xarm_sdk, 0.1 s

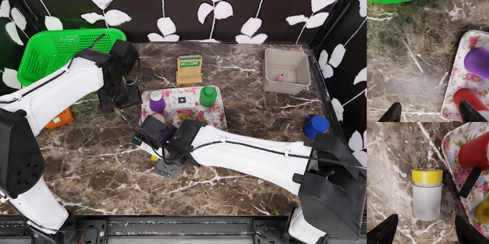R 207 29 78, 22 16 -96, 92 -36 15, 75. L 369 180 104, 19 7 -98, 30 -96 -1, 73. Camera -3 -2 719, 45 -1 -89, 0 -100 1
right.set_servo_cartesian([207.3, 28.6, 78.5, 171.3, -13.0, 70.6])
right.set_gripper_position(682)
left.set_servo_cartesian([369.1, 180.2, 104.3, -179.5, -11.5, 17.1])
left.set_gripper_position(666)

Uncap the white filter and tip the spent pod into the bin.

right.set_servo_cartesian([209.6, 29.0, 67.8, 171.7, -12.8, 70.6])
right.set_gripper_position(679)
left.set_servo_cartesian([369.1, 180.3, 104.3, -179.5, -11.6, 17.1])
left.set_gripper_position(673)
